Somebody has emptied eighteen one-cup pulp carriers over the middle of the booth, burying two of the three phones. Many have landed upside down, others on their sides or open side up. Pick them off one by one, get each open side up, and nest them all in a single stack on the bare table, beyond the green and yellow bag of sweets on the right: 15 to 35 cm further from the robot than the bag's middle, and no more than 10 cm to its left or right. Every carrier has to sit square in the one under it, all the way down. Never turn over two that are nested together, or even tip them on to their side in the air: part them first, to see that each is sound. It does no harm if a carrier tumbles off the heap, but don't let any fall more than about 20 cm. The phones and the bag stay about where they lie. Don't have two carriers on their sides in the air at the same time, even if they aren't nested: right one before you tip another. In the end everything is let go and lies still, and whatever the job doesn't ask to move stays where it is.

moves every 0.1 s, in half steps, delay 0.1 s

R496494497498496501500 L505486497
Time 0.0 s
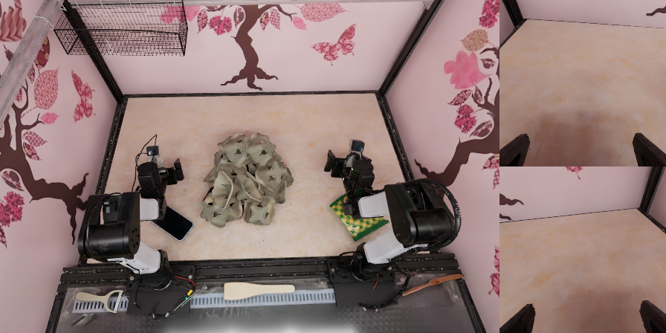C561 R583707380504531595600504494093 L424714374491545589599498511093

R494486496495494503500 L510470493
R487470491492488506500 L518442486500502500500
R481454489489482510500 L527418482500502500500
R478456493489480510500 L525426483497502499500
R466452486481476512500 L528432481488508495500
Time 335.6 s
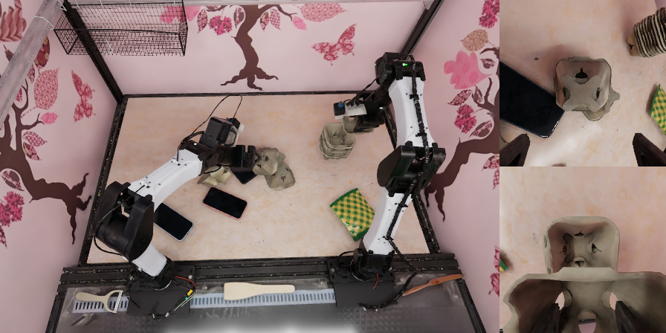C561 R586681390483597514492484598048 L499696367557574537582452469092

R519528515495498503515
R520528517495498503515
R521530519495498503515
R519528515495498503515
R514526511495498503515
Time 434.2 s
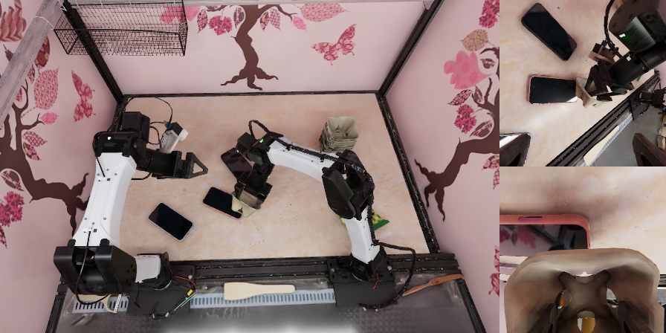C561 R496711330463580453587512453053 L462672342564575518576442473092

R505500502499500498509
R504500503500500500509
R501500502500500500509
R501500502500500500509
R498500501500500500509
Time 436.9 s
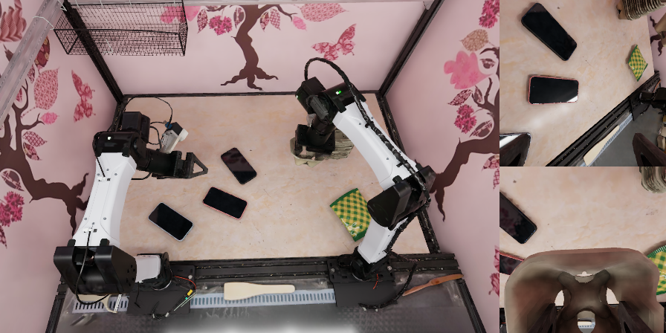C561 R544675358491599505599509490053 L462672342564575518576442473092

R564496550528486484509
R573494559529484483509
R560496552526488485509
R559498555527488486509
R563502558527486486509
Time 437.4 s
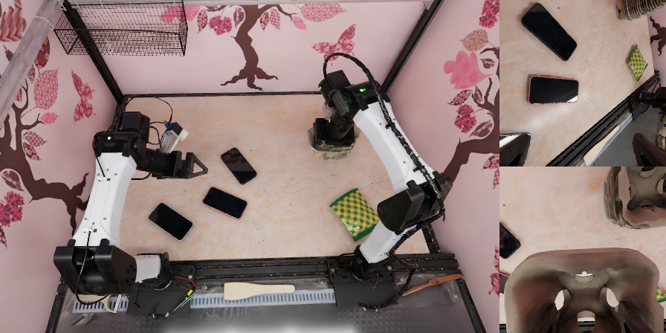C561 R557672364496598517600505497053 L462672342564575518576442473092

R573500564529486485509
R558500556525490487509
R551500555521490489509
R544504552516492492509
R546508551513494491509
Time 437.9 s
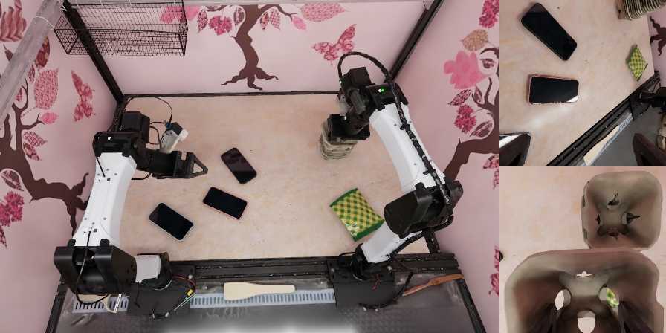C561 R568671371498596527600501504053 L462672342564575518576442473092

R544510547511496495509
R531512543509496495509
R520514539507496496509
R515516537505498497509
R512520537505498497509
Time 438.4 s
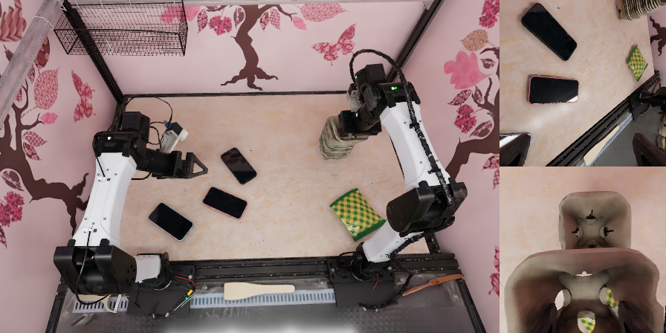C561 R576671375500595531600498505054 L462672342564575518576442473092

R513522538504500498509
R514524540504500498509
R514526540502500499509
R511522539504500498509
R507518535504500498509
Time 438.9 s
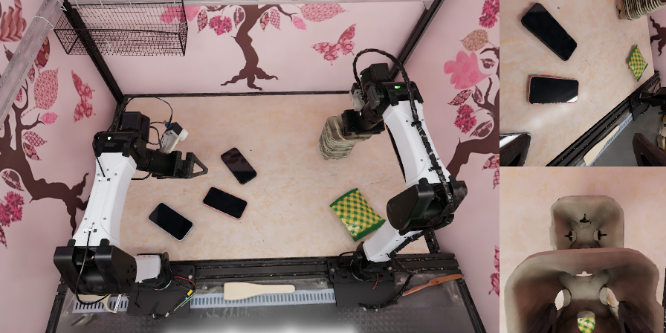C561 R579672376501595531600497506054 L462672342564575518576442473092

R501514533504500500509
R500514531504500500509
R500514531504502500509
R500514531506502499509
R500512527504502500509
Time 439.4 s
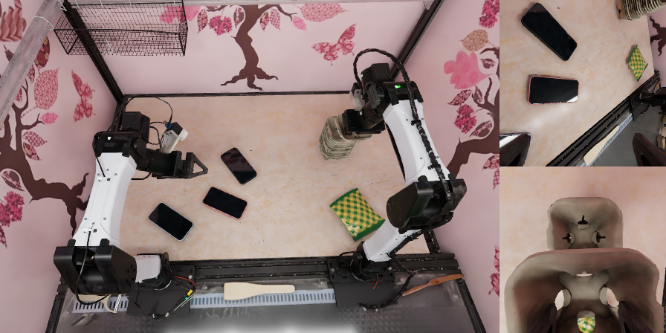C561 R580673378500595531600498507054 L462672342564575518577442473092

R500506518504502498509
R501504506502502499509
R501502502501500497509
R502500499499500498509
R500500496499500498509
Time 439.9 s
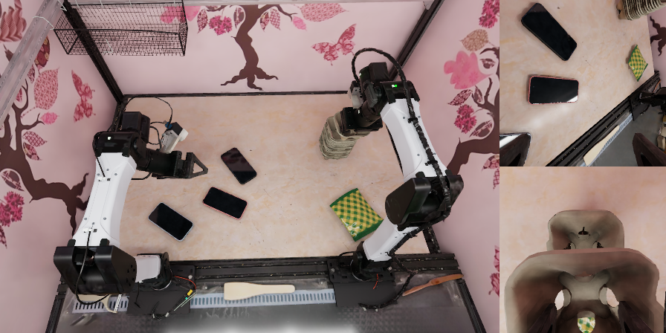C561 R579674381500594533600498507054 L462672342564575518577442473092

R502502495499500498509
R502502495499500498509
R503502496499502498509
R502502495497500499509
R502502495498500501509
R502502495498500501509
R500502496498500501509
R498500496498500501509
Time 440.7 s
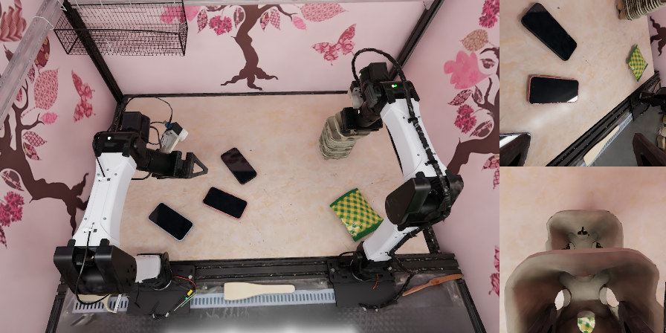C561 R580674381501594533600497506054 L462672342564575518577442473092

R498500496500500500509
R498500496500500500509
R499504512500500500509
R498506526500500500509
R497520551501502502509
R496530572501502502509
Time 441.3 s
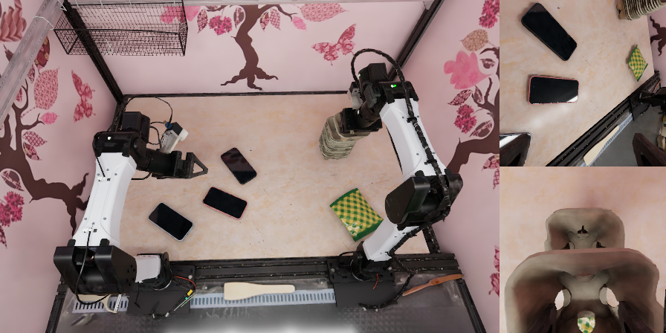C561 R580675382501595532600497506054 L462672342564575518577442473092

R495528565503502501509
R495530552505500502509
R497526538508500503509
R498528532510500502509
R498530523505500502509
